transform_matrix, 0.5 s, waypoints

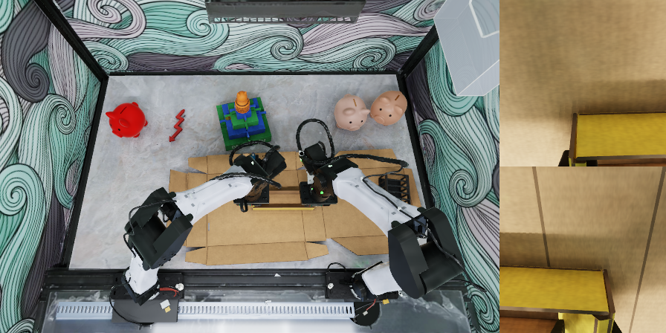R 245 -179 35, -3 4 -100, 2 -100 -4, 27. L 251 2 33, -1 -1 -100, 0 -100 1, 8. Camera 39 10 893, 35 0 -94, 0 -100 0
right matrix: 0.999 0.022 -0.026 0.245 0.023 -0.999 0.043 -0.179 -0.025 -0.044 -0.999 0.035; gripper: 0.027
left matrix: 1.000 -0.002 -0.006 0.251 -0.002 -1.000 -0.006 0.002 -0.005 0.006 -1.000 0.033; gripper: 0.008

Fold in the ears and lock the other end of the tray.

right matrix: 1.000 0.005 0.021 0.256 0.005 -1.000 -0.019 -0.198 0.021 0.019 -1.000 0.028; gripper: 0.005
left matrix: 1.000 -0.001 -0.006 0.251 -0.001 -1.000 -0.006 0.002 -0.006 0.006 -1.000 0.033; gripper: 0.000
